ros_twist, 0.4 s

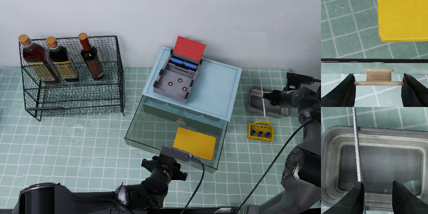R 420 -449 127, 45 -7 -89, -18 -98 -1, 25. L 182 -33 124, 55 -18 -82, -32 -95 0, 39. Camera -1 1 937, 43 -1 -90, 0 -100 1

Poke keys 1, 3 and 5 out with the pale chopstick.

right_twist: {linear: {x: 0.034, y: 0.023, z: -0.017}, angular: {x: 0.00, y: 0.00, z: 0.12}}
right_gripper: {position: 0.026}
left_twist: {linear: {x: 0.000, y: 0.000, z: 0.000}, angular: {x: 0.00, y: 0.00, z: 0.00}}
left_gripper: {position: 0.034}
